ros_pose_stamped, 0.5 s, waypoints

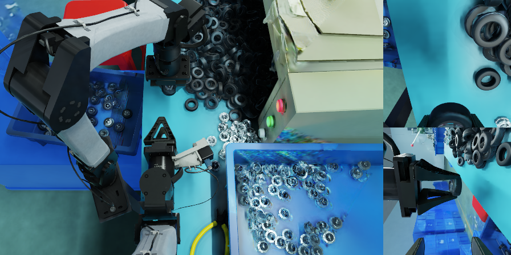R 177 263 115, 35 93 -12, -1 -12 -99, 47. L 230 371 93, -5 -1 -100, 94 -34 -4, 37. Camera 142 -8 744, 14 36 -92, 93 -37 0
right_pose: {position: {x: 0.1772, y: 0.2626, z: 0.1151}, orientation: {x: -0.737, y: 0.123, z: -0.127, w: 0.653}}
right_gripper: {position: 0.0469}
left_pose: {position: {x: 0.2304, y: 0.3707, z: 0.0932}, orientation: {x: -0.820, y: -0.572, z: 0.022, w: 0.010}}
left_gripper: {position: 0.0371}

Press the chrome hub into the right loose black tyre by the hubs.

right_pose: {position: {x: 0.1879, y: 0.2950, z: 0.1111}, orientation: {x: -0.712, y: 0.128, z: -0.123, w: 0.680}}
right_gripper: {position: 0.0480}
left_pose: {position: {x: 0.2211, y: 0.3851, z: 0.1112}, orientation: {x: -0.825, y: -0.565, z: 0.003, w: -0.002}}
left_gripper: {position: 0.0261}
